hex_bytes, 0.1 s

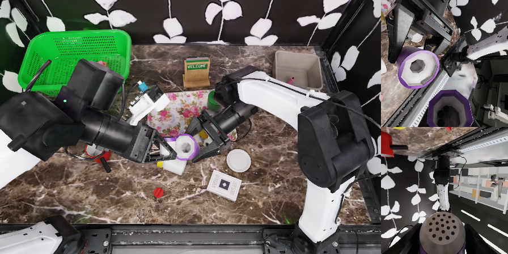R 3 536 210, -80 22 -56, 58 0 -82, 52. L -44 444 164, 79 60 -10, 52 -75 -40, 31. Camera 719, 1 89 45, 100 -1 0

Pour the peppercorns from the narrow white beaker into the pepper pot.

80080080080080080092F8018038477F97F17DECBD
